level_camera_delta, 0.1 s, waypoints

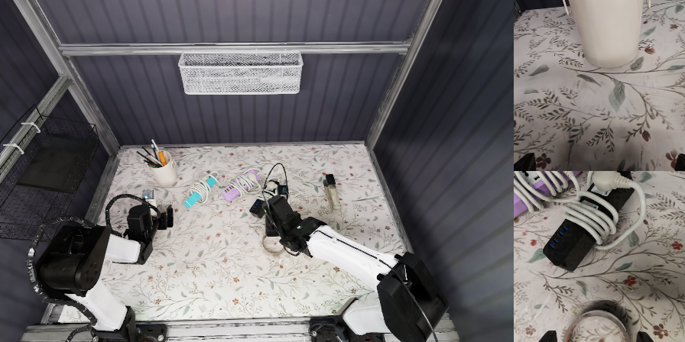R 64 778 422, -13 76 64, 99 9 9, 52. L -369 850 503, -14 47 87, 99 12 9, 94. Camera 904, 0 78 62, 100 0 0

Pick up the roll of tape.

R466522455472508489484
